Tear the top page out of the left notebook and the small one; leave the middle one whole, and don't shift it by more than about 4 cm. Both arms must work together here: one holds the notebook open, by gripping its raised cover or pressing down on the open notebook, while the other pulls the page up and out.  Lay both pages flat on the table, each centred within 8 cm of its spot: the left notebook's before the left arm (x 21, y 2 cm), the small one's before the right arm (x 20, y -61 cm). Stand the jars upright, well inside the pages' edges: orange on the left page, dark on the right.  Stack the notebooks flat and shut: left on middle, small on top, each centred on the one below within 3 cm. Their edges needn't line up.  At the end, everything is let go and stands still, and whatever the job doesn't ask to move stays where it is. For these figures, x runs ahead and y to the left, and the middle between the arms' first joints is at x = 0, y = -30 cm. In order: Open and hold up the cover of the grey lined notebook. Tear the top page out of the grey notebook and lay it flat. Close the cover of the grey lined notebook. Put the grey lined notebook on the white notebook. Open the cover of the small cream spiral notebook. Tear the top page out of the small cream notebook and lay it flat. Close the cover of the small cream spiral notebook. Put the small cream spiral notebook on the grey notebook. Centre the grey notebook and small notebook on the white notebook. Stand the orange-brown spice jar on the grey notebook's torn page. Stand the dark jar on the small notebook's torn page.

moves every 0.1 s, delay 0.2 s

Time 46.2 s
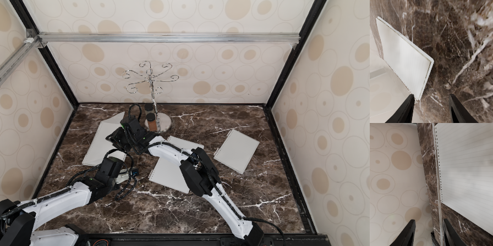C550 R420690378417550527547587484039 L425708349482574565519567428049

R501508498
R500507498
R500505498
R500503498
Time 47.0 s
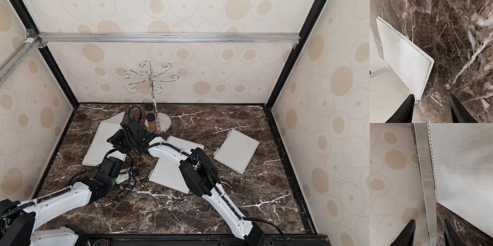C550 R420693377419552526549585483039 L425708349482574565519567428049

R500498501
R500498501
R500498501
R500498501
R500498501
R500498501
R500498501 L496505508500504500500
R500498501 L494509514500506500500
R500498501 L493512516500507501500
R500498500 L494516513498507502500
L497515510498506501500
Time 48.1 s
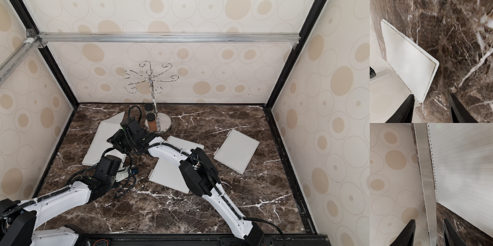C550 R420693377419552526549585483039 L423708353485573567518568429049

R500498500 L497514508498505501500
L497513505498504501500
L497512505498503501500
L497511505498502501500
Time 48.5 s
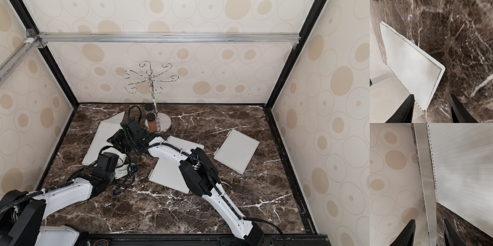C550 R420693377419552526549585483039 L423710357487573567514569429049

R500498500 L496512505
L496510506
L497508505
R500498501 L498505504
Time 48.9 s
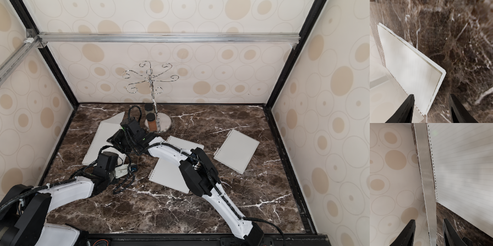C550 R420693377419552526549585483039 L422713358488573567513568428049

R500498501 L498504502
R499497501 L497504501
R499498501 L497505500
R500498501 L497505500
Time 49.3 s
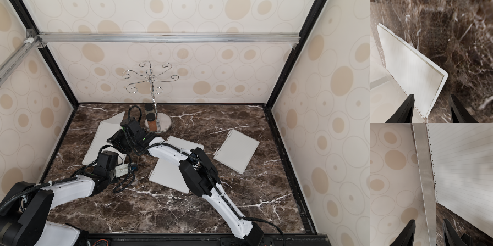C550 R420694377419552526549585483039 L423713359488573567513569428049

R499498500 L498505500
R499498500 L499503500
R500498501
hold
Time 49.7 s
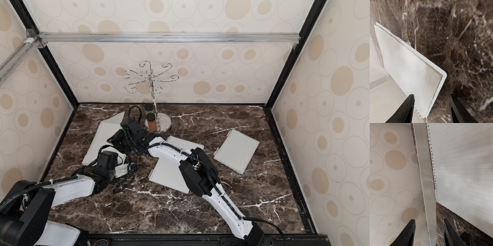C550 R420694377419552526549585483039 L422714359488574566513567427049

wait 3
L499501503
R500498500 L498501506
L498501509
L499500510
L499500510
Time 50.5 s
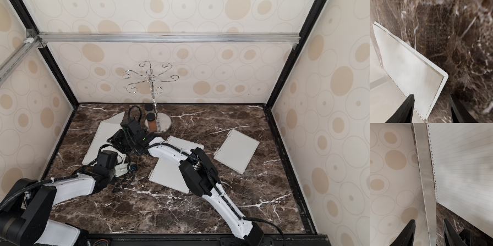C550 R420693377419552526549585483039 L421714361487574566513567427049

L499500510
L499500507
L500500507
L500499508
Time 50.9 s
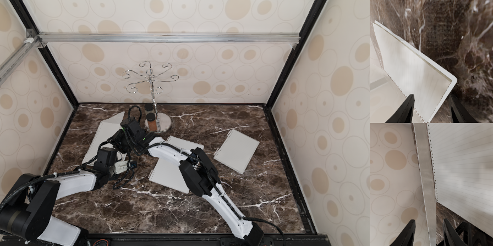C550 R420693377419552526549585483039 L420715364487574566513567427049

L500499508
L500498506
L501498504
L501498503
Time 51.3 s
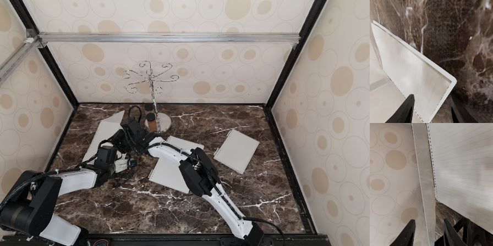C550 R420693377419552526549585483039 L420715365487574566513567427049

L501498502
L501499502
L501499502
L500499502
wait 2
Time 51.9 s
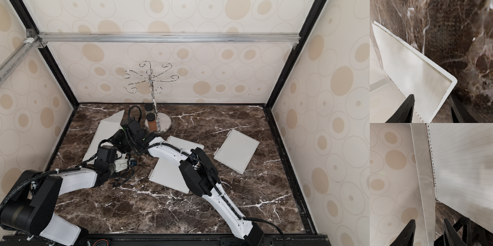C550 R420693377419552526549585483039 L420715366488574566513567427049

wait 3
L500500501
hold
L500500502
L499500502
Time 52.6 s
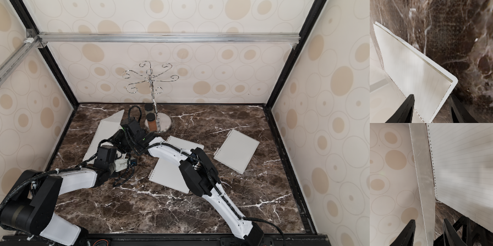C550 R420693377419552526549585483039 L420715366488574566513567427049

L499500503
L499500503
L500500502
L500500502
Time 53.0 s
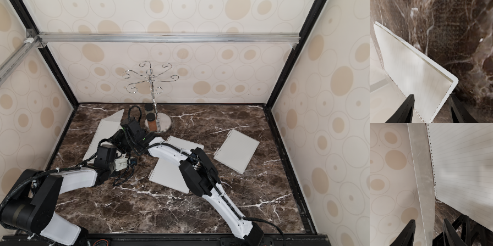C550 R420693377419552526549585483039 L420714367488574566513567427049

L500500502
L499501502
L499501502
L499501502
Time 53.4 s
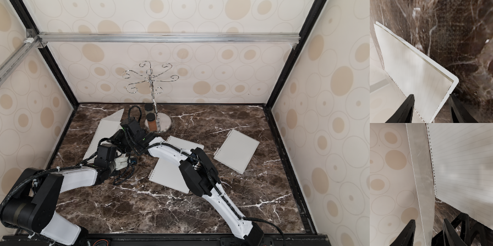C550 R420693377419552526549585483039 L420714368488574566513568427049

L500501502500500500496
L500500502
L500501501499500500492
L500501500499500500494
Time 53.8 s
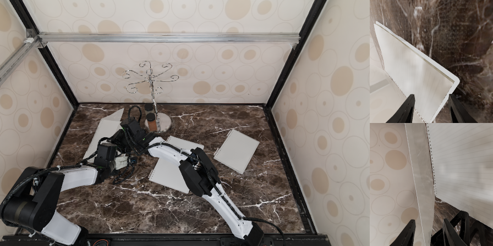C550 R420693377419552526549585483039 L420714369488573567513568428046

L499502500499500500492
L499502500499500500494
L499502500499500500492
L500502500499500500495
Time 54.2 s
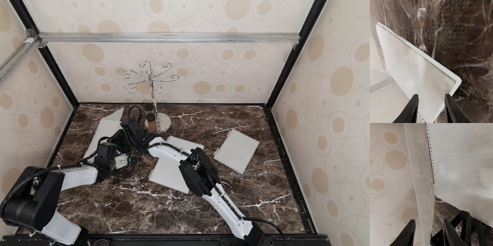C550 R420693377419552526549585483039 L420714370488573567513568428035

L500501500499500500492
L499502500499500500494
L499502500499500500492
L499502500499500500495
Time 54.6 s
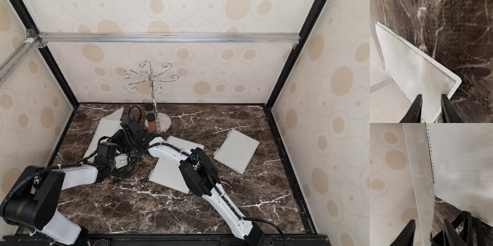C550 R420693377419552526549585483039 L420714370488573567513568428025

L500501501499500500492
L500501501499500500494
hold
L499502499
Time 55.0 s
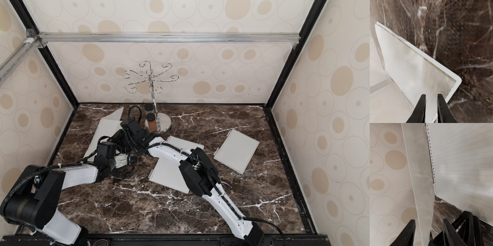C550 R420694377419552526549585483039 L420714371488573567513568428015

L499502498
L499502498
L499502498
L499502498
L500502498
L500501498
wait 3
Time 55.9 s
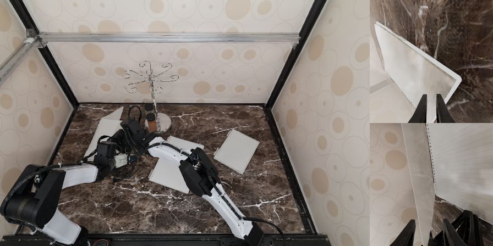C550 R420693377419552526549585483039 L419714371488574566513567427015

hold
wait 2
L502495493
L503491485
L500487474502499498500
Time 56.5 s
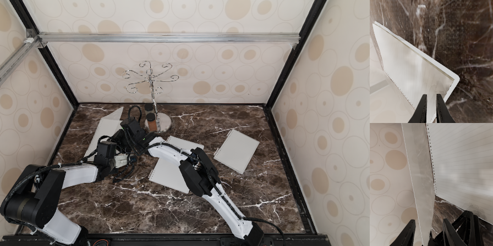C550 R420693377419552526549585483039 L419715370488575566513567427015

L497485465504497496500
L485491469506494490515
L475496479509492484515
L468498489511491480519
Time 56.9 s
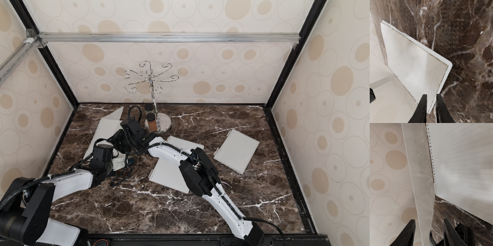C550 R420693377419552526549585483039 L419709363490572569516570430021

L468495495514492477512
L475489500518494476518
L480486502519496477512
L491486503516499482506
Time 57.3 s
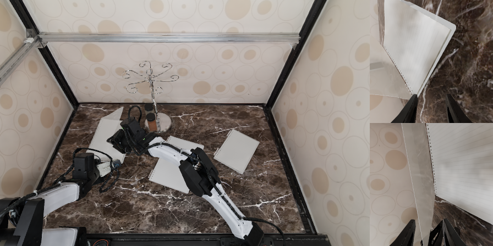C550 R420693377419552526549585483039 L404711358492568573539570440046

L497485505515498481506
L500485505514496479506
L500488504511492475508
L503490503509491474505
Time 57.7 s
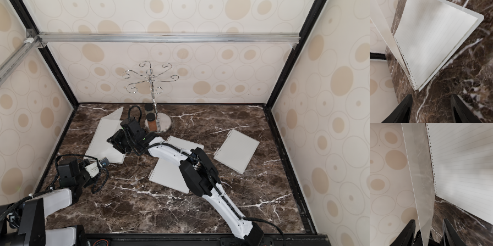C550 R420693377419552526549585483039 L399709358498559581555568452057

L506492503507490472505
L507494502506489472500
L507495502505488471505
L508496502504487471500
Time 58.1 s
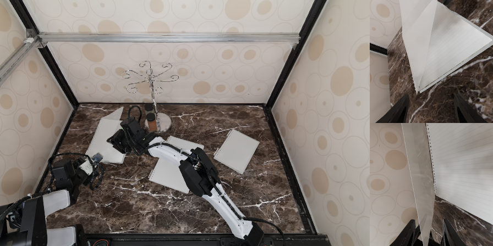C550 R420693377419552526549585483039 L399706360503553585574556463064

L508495502504487471500
L509495502504487471500
L509495502503487471505
L510496502503488471505
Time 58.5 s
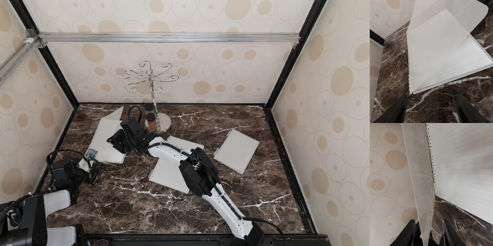C550 R420693377419552526549585483039 L400705361503549587591535476067

L510495502503488471505
L509496502503488471500
L508497500503491479500
L506498499503494487500
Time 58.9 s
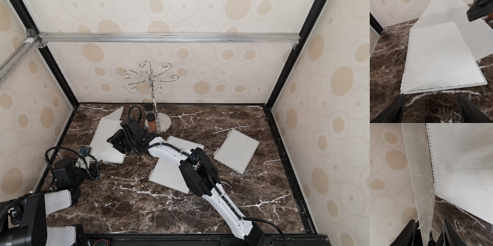C550 R420693377419552526549585483039 L402704362505547588599510489074

L504498498502497493500
L502499499502498497500
L501499498
L501499498
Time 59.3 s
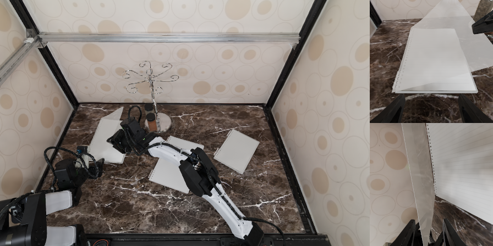C550 R420693377419552526549585483039 L404704362506546589600500493074

hold
hold
hold
hold
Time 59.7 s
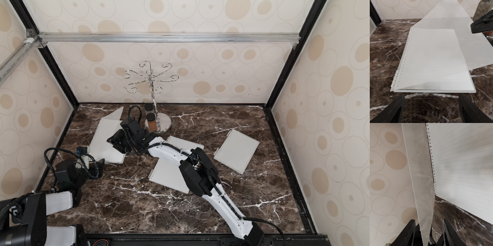C550 R420693377419552526549585483039 L404704362506545589600498494074

hold
hold
hold
L501500510504501500500
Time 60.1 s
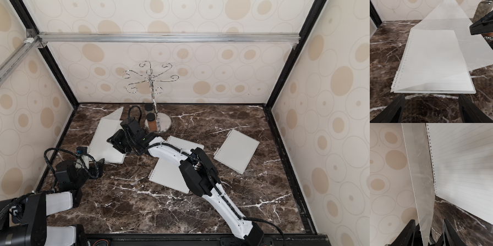C550 R420693377419552526549585483039 L404704362506544590600499494074

L502501519507501499500
L502502527510501499500
L501496533513500499500
R509497497 L499485529514500500500
R518493494 L498478523513499501500
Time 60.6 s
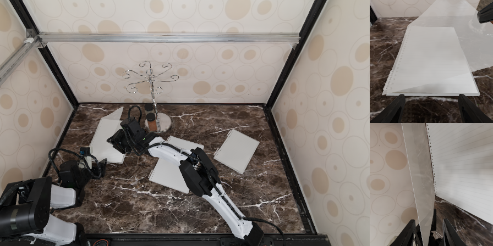C550 R420693377419552526549585483039 L406710365508543590600497493074

R525488492 L497478515510499501500
R525479493502500503500 L498486510507500501500
R521487499502500502500 L488479508504500500500
R516502503501500499500 L479470508
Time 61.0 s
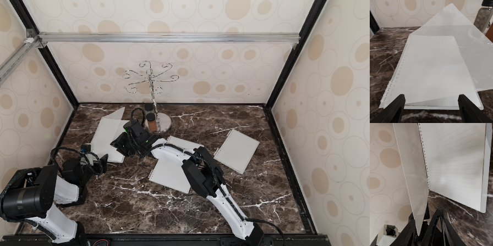C550 R427693373420555525551584481039 L405706370507535593600499493074

R508510503 L482473506
R508521500499499496508 L481476503
R510526499499499495508 L481484501496503499500
R508521500499499496500 L483491500495503499500
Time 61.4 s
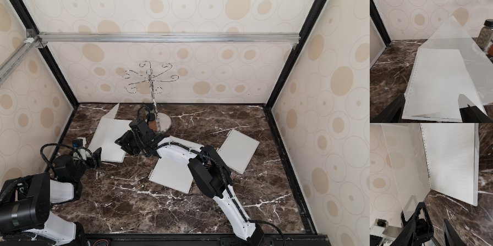C550 R431692373421554527551584481043 L399696373505529596600499495074

R509521502499500495500 L478488501496503500500
R509521504500500495500 L475489501495504500500
R509520503499500495500 L479491500496504500500
R510526502499500494507 L476490501497504500492
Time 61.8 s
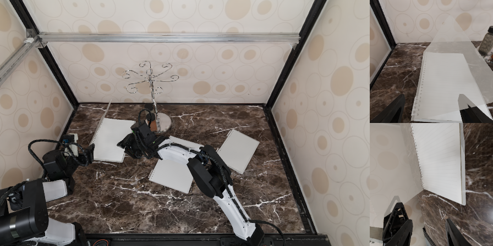C550 R433696373422557526554582480047 L391691373504531595600499497074

R511530502498501493507 L475491500497505499492
R510534502498501493505 L471496501498504497473
R509535503498501493500 L474504501498504495478
R504535504498501494500 L495524498497504491477
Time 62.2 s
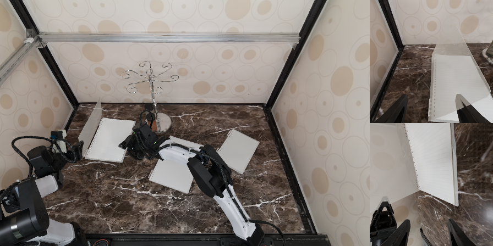C550 R435700373424560526556580479054 L380685374502530595600499498056

R501536505498500494500 L511534496498503488488
R499539505498500494500 L516537497501503489486
R497538506498500495500 L512536498502503490492
R496531506499500496500 L508524502504503493500
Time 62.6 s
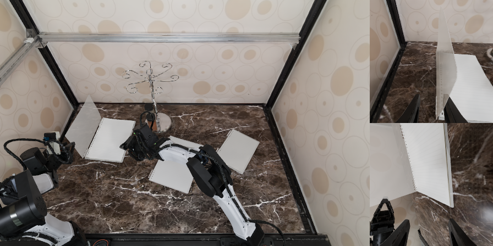C550 R435703373425561526557579478054 L378695373505533594599490498030

R495524506499500497500 L506514504505503496493
R495521506 L506508504506503497493
R495521505499500497500 L507510502504504497500
R497524504499500496500 L507512500503504497500
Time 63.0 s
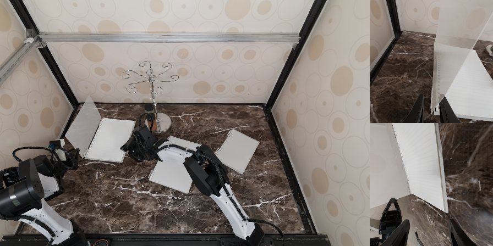C550 R434705374426562526558579478054 L379703374507530595599484498020

R498526503498500496500 L507511500502503497500
R499527503498501496500 L507511499501503497500
R499526503498500496500 L506509499501503498500
R497526504498500496500 L506507498500503498500
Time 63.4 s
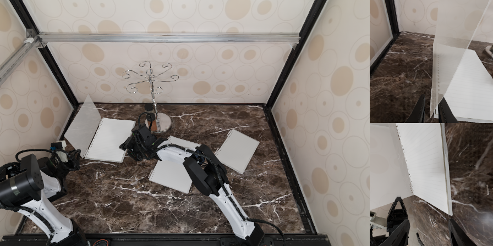C550 R433705375425561526557579479054 L380706374508528596598483497020

R495526505498500496500 L506506498499503498500
R495527503498500496500 L506506498499503498500
R498528501497500495500 L506506497499503498480
R500529500497500495500 L506507497498503498480
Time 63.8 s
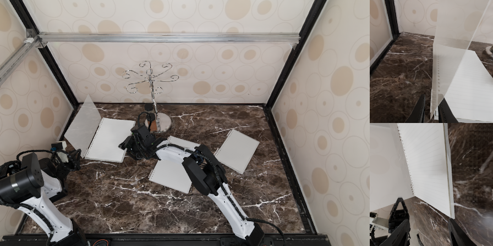C550 R432705376425560527556580479054 L380706374508526596599483496020

R500528499497500495500 L505507497498502498494
R500527499497500495500 L503507498498501498500
R500527499497500495500 L502507498498501498500
R500527499497500495500 L502507498497500498500
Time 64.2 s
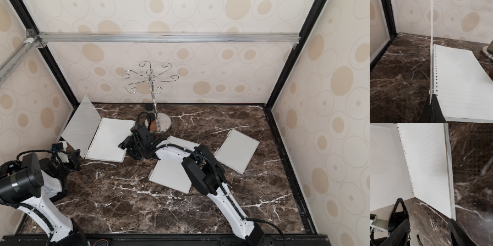C550 R431705376425560527557580479054 L381706374510525596598483494002

R501525498497500495500 L501507498497500498498
R502518497498500496500 L501507498497500498498
R500506499 L501506498497500498498
R498497500 L501506498497500498498
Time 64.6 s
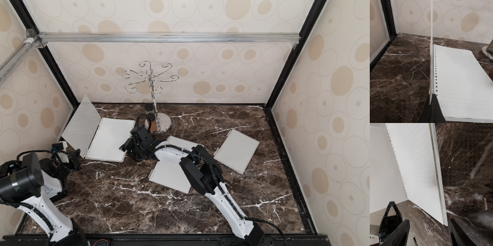C550 R432713376428565525560576476054 L381706374511525596598483494002

R497495500 L501506498497500498498
R498497499 L501506498
R499498500 L501505498
R500498500 L501505498
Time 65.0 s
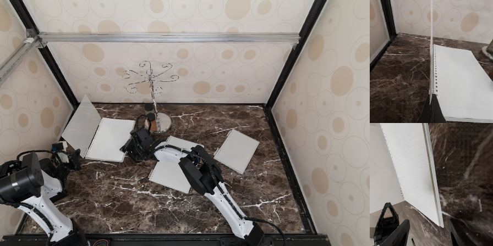C550 R432713376428565525560576477054 L381706374511525596598483494002

R500498501 L501504498
R500498501 L501504498
R500498501 L501504498
R500498501 L501504499
R500498501 L502504499
R500498501 L502504499
R500498501 L501504498
R500498501 L501504498
R496499504 L501504498
R492501507 L501504498
R489503510 L501504498
R490513508 L501504498
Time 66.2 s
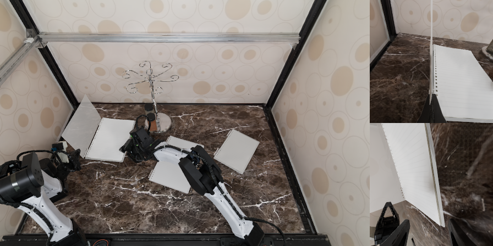C550 R430710377427563527559578478054 L381706374511525596598483494002

R494522503496500496500 L501504499
R496525500496500496500 L501504499
R498521498496500496500 L501504499
R498516497497500497500 L501504499
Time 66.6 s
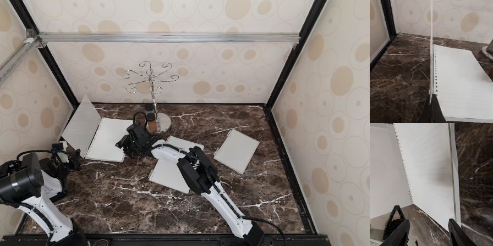C550 R426711381426561527558579479054 L381706374511525596598483494002

R497512497497500497500 L501504499
R497511497497500497500 L501504499
R497512497497500497500 L501504499
R498515497497500497500 L501503499
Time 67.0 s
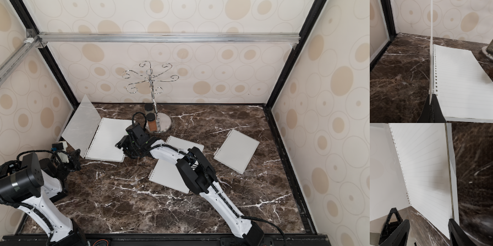C550 R425711381426562527558579479054 L381706374511525596598483494002

R498516497497501497500 L501504499
R498516497497501497500 L501503499
R499515496496500497500 L501503499
R500514496496500497500 L501503499
